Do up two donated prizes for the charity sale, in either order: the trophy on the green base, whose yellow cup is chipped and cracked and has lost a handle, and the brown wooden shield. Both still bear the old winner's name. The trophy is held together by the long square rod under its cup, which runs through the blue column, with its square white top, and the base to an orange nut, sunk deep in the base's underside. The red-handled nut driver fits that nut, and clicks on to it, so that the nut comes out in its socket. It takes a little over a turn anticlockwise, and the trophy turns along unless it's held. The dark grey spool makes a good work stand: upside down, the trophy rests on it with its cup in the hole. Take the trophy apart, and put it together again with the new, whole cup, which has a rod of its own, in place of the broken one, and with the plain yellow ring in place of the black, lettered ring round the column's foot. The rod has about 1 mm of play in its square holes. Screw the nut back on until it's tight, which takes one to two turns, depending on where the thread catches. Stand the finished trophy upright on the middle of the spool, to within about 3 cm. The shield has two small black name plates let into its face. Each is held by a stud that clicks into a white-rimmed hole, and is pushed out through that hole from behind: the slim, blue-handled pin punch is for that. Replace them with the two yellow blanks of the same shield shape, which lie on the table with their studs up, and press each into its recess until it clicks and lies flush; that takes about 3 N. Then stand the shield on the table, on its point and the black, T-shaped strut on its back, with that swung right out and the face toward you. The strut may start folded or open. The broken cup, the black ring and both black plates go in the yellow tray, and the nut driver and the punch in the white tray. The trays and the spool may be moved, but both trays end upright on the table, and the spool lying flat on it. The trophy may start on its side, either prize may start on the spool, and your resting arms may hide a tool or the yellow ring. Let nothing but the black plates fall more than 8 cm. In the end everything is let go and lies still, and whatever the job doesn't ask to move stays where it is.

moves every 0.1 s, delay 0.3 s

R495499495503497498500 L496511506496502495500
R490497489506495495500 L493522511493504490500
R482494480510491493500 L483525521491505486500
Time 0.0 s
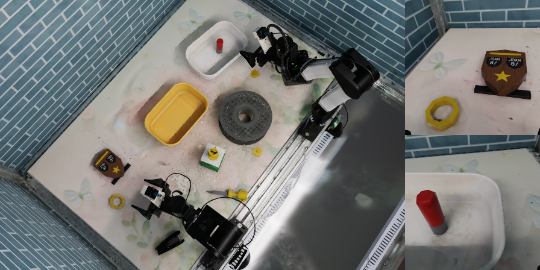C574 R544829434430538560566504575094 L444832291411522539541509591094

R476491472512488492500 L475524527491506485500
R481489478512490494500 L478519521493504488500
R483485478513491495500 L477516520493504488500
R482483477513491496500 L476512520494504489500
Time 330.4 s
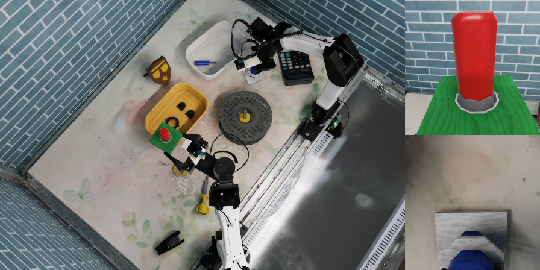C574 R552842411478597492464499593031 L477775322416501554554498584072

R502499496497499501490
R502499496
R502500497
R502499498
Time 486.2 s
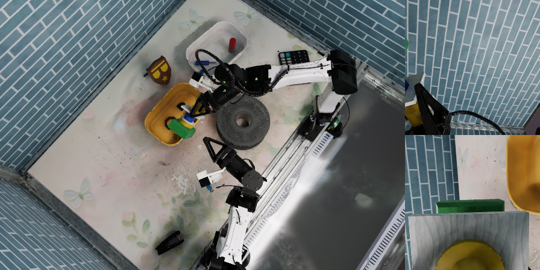C574 R495801349425552459537584539069 L503776325426490567491403476090

R541508507524500483490 L502513500494502502500
R542505509524498484490 L501511500495501502500
R542504511524497484490 L501506500
R543503513523497484490 L501503500
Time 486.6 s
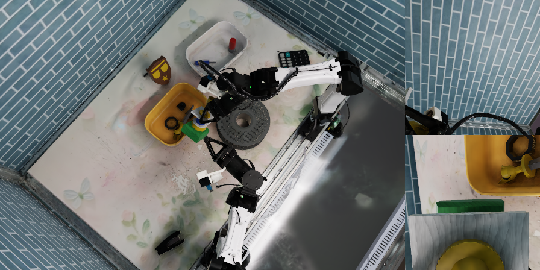C574 R504805349434570471549569554069 L503777325427492568492403479090

R545503514523496484490
R545502515523496485490
R546501516523495485490
R544500518523495486490
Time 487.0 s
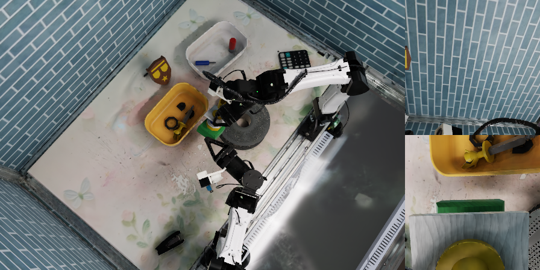C574 R517807349448584486554546571069 L503779326428493569493402482090

R543500519522494486490
R538501520521495487490
R535502519519495488490
R532506518517496488490
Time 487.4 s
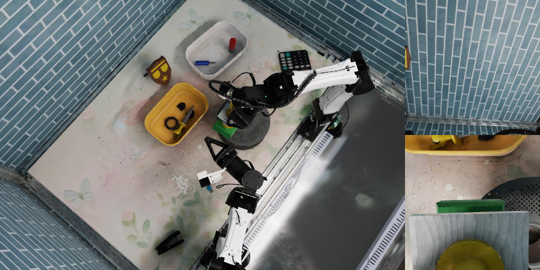C574 R528807351457590497552528581069 L503779326428493569493402482090

R529510517515497489490
R524511515512499490490
R520516513510500491490
R516518512508501492490
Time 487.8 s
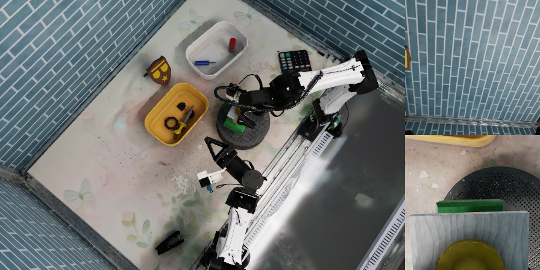C574 R535807353462592507548513587069 L503779326428493569493402482090

R513516510507501493490
R510514509506502495490
R507512508505502496490
R507513508505502496490
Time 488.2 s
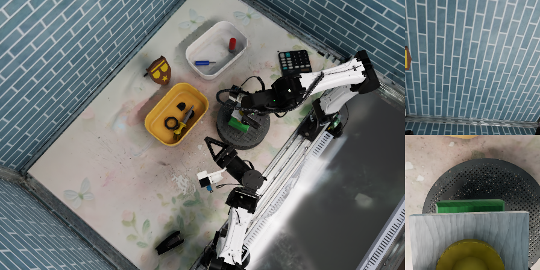C574 R540810355467594511546506588069 L503779326428493569493402483090

R507513508505502496490
R506514508505502496490
R506511508505502496490
R507508508505502496490
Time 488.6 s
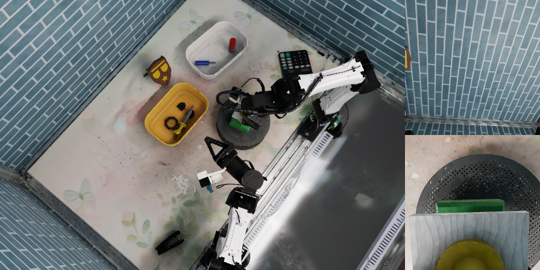C574 R540813355467594511546506589069 L503779325428493569493402482090

R507506508505502496490
R508506509505502496490
R508506509505502496490
R508507509505502496490
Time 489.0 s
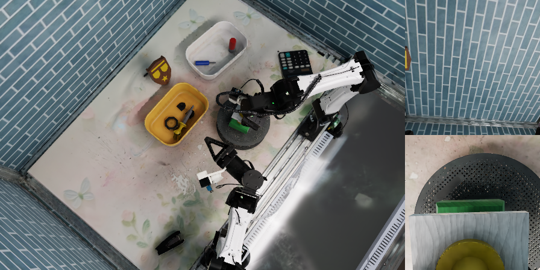C574 R539814355466594511546506588069 L503779325427493568493402482090

R508505508504502496490
R507504506503502496490
R506503504502501497490
R504503503502501498490
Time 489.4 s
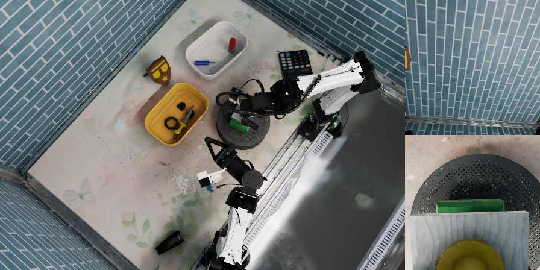C574 R540815356467594513547504588069 L503779325427493568493402482090

R502502501
R501502500
hold
hold
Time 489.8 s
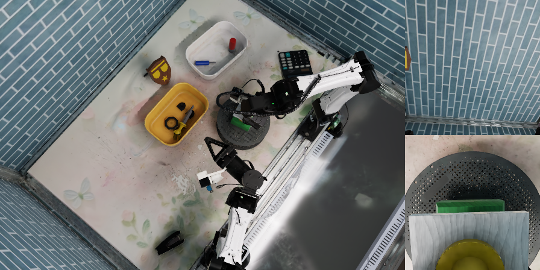C574 R541815357469594515547501588069 L503779325427493568493402482090

hold
R500504500
R500507500
R499507500
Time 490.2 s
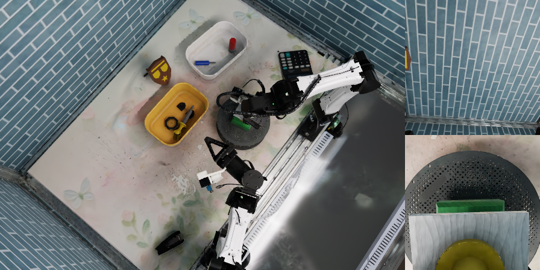C574 R541815357469594516548501588069 L503779325427493568493402482090

R497506499
R494505498
R494503499
R494502499
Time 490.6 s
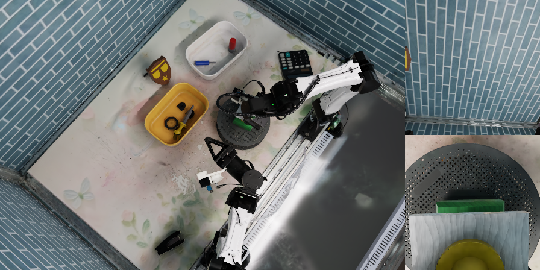C574 R543818358472594517548499588069 L503779325427493568493402482090

R495502499
R495502499
R496502499
R496501499
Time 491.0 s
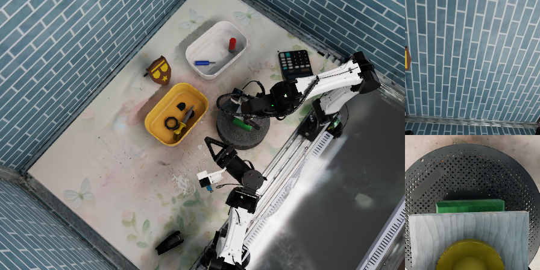C574 R542818357471594517548499588069 L503779325427493568493402482090

R496501499
R498501499
R498501499
R498501499
